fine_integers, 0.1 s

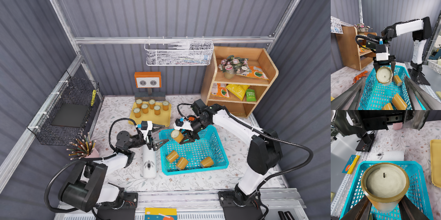R 251 -16 178, -26 73 -64, 97 18 -18, 48. L 243 66 252, 19 -97 12, -98 -18 8, 78. Camera -123 60 873, 63 0 -77, -2 -100 -1
25131,-1618,17839,-15525,-17201,-5188,4797,24267,6565,25158,12806,-9621,13510,7798

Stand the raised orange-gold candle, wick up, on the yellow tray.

25531,-1150,20558,-14774,-17081,-6216,335,24592,6031,24440,13160,-9447,13296,7800
